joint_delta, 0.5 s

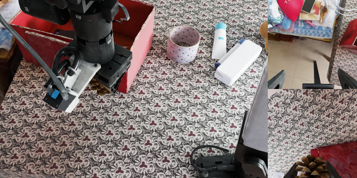R joints 62 98 82 -74 3 -79, 154 -39 124, 4 0 -100, 62 78 2, 46. L joints 12 76 98 -84 5 11, 270 356 302, 47 2 -88, 1 -100 -1, 92. Camera -170 -71 555, 58 -5 -82, -9 -100 0

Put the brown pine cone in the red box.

R322559729386463765454
